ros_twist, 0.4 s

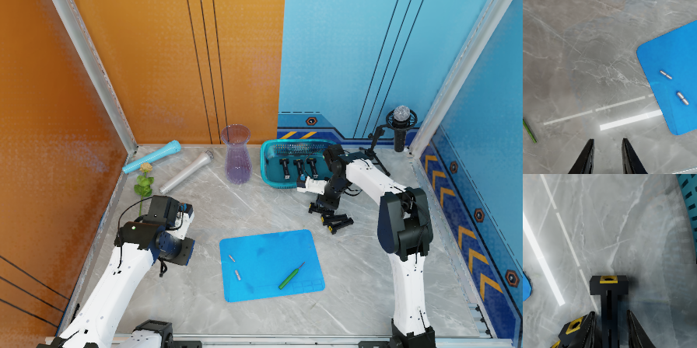R 444 -151 36, 7 24 -97, 95 -31 -1, 29. L 228 266 132, 32 -9 -94, -26 -97 0, 27. Camera -132 55 900, 64 0 -77, 0 -100 1

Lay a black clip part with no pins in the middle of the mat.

right_twist: {linear: {x: -0.001, y: 0.001, z: -0.028}, angular: {x: 0.00, y: 0.00, z: 0.00}}
right_gripper: {position: 0.030}
left_twist: {linear: {x: 0.000, y: 0.000, z: 0.000}, angular: {x: 0.00, y: 0.00, z: 0.00}}
left_gripper: {position: 0.027}
